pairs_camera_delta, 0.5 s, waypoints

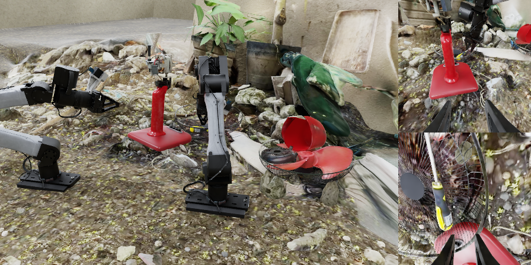R 18 -51 1399, -6 82 58, 3 58 -82, 28. L -310 -106 1154, 77 6 64, 60 31 -74, 46. Camera 622, 0 -91 -41

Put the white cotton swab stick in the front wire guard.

R: position x=-26 y=+29 z=-53 rotation rx=-1.7 ry=-5.3 rz=+0.5 grip=-8
